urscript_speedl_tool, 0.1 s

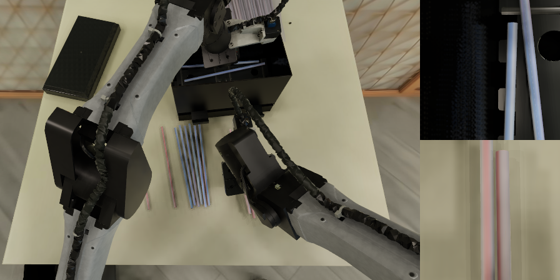R 90 603 184, -7 87 49, 98 -2 18, 12. L 61 511 406, 35 87 36, 14 33 -93, 17. Camera 641, 4 93 37, 100 -4 0

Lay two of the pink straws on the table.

speedl(in_tool([0.040, 0.022, -0.020, 0.00, 0.14, 0.12]), a=5) # right
rq_move(230) # right
speedl(in_tool([0.002, -0.001, -0.006, 0.03, 0.02, 0.00]), a=5) # left
rq_move(207) # left
